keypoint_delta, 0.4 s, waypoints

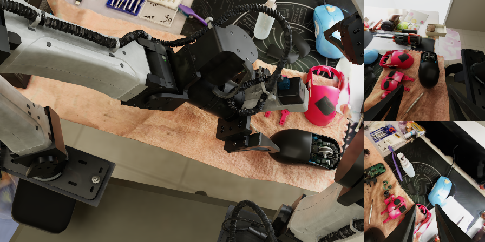R 263 602 399, -35 77 54, 84 0 54, 35. L 147 630 239, 79 60 -14, -17 -2 -99, 79. Camera 720, 0 93 36, 100 0 0

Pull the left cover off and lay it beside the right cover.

R500500500506501502499501496 L497479504500491489509489496
